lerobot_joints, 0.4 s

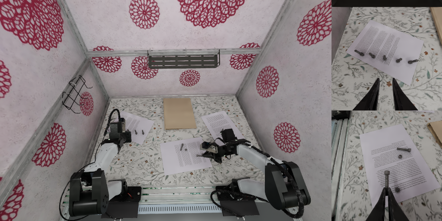R joints 7 73 31 -36 -42 -67, 190 -166 63, 7 68 -73, 99 -16 -5, 7. L joints 4 70 35 -15 1 0, 319 323 100, 65 3 -76, 6 -100 1, 28. Camera -125 61 880, 63 0 -77, -1 -100 -1
{"right_j1.pos": 6.6, "right_j2.pos": 72.8, "right_j3.pos": 30.9, "right_j4.pos": -36.0, "right_j5.pos": -42.3, "right_j6.pos": -67.4, "right_grip.pos": 7, "left_j1.pos": 3.7, "left_j2.pos": 70.3, "left_j3.pos": 34.9, "left_j4.pos": -15.1, "left_j5.pos": 0.5, "left_j6.pos": -0.2, "left_grip.pos": 29}

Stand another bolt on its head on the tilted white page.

{"right_j1.pos": 6.8, "right_j2.pos": 84.6, "right_j3.pos": 58.5, "right_j4.pos": -65.4, "right_j5.pos": -3.6, "right_j6.pos": -63.5, "right_grip.pos": 0, "left_j1.pos": 3.7, "left_j2.pos": 70.3, "left_j3.pos": 34.9, "left_j4.pos": -15.1, "left_j5.pos": 0.5, "left_j6.pos": -0.2, "left_grip.pos": 30}
